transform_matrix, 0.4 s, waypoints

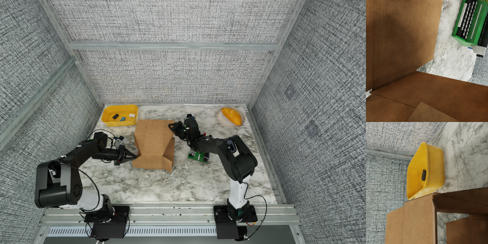R 428 15 158, 64 71 -29, 1 -38 -92, 3. L 251 204 118, 16 -83 -54, 13 -52 84, 0. Camera -125 -52 873, 63 -1 -78, 0 -100 0
right matrix: 0.770 0.007 0.637 0.428 -0.586 -0.385 0.713 0.015 0.250 -0.923 -0.292 0.158; gripper: 0.003
left matrix: 0.978 0.134 0.160 0.251 0.207 -0.523 -0.827 0.204 -0.027 0.842 -0.539 0.118; gripper: 0.000

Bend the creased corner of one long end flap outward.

right gripper: 0.000
left matrix: 0.977 0.142 0.158 0.256 0.209 -0.509 -0.835 0.223 -0.039 0.849 -0.527 0.168
